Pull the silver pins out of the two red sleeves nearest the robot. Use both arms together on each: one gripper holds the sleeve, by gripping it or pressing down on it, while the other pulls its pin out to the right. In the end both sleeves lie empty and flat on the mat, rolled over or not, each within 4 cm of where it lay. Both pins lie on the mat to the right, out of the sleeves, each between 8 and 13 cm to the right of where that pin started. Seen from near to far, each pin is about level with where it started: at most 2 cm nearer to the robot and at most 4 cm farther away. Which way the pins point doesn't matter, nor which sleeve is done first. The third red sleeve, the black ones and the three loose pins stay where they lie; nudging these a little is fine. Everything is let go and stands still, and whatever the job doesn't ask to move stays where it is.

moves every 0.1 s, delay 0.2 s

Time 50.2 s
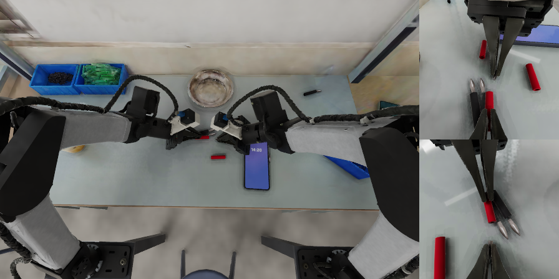C568 R508650310424564511518503598005 L494647313586550502503499400006

R497495503
R497495503
R497495503
R497495503
R497495502
R497495503
R498496502
R498497502
R498498501
R499498500
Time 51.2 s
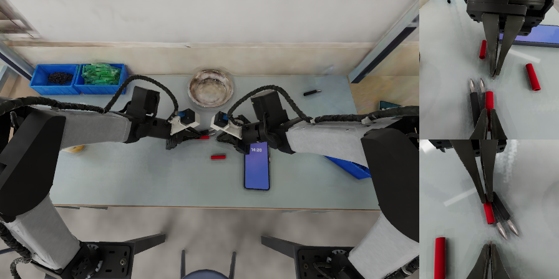C568 R507649310424564512518502598005 L494647313586550502503499400006

hold
R501494501
R503490501499498500500
R513487503499496500500
R522486505499494500500
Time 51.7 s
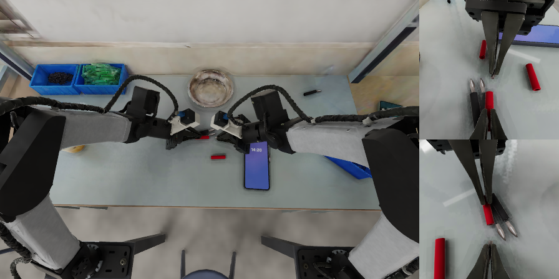C568 R507648310424563513517501598005 L494647313586550502503499400006

R534491507499493500500
R538497504498492499500
R532501498497491499500
R527504495496491499500
